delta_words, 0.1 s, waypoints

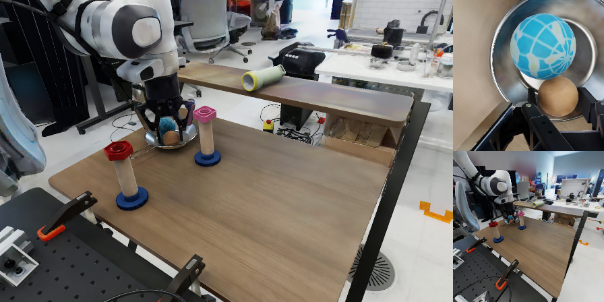R -155 372 639, 0 100 0, 99 0 15, 47. Camera 401, -2 55 84, 100 4 0

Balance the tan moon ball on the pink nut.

R right 1 down 1 away 1 tipaway 0 close 40
